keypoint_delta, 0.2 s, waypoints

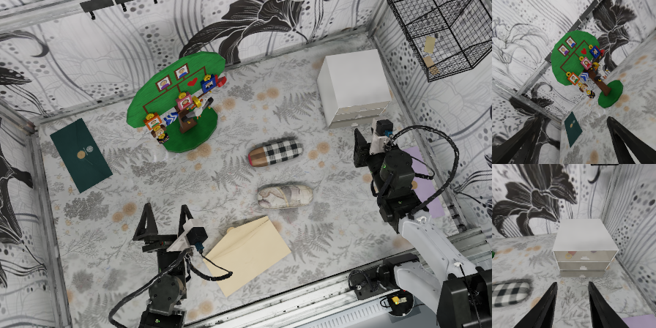R 317 945 366, -14 34 93, 99 2 14, 44. L -178 848 143, -13 1 99, 69 72 9, 91. Camera 1112, 0 96 28, 100 0 0

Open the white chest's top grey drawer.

R516505504490512492498509498 L500500500503504500497497500
